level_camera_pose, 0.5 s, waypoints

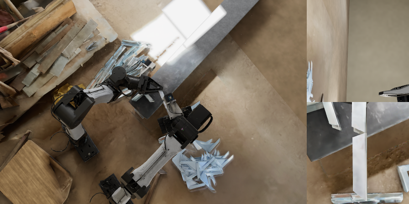R 77 1046 155, -19 88 43, 92 1 39, 91. L 29 1097 277, 97 0 -24, 1 -100 2, 25. Camera 1319, 0 98 20, 100 0 0
R519762289481588543592501539091 L507774319597500476501400502025

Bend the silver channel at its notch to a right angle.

R518770295481589542592501539071 L507774319597500476501400502021
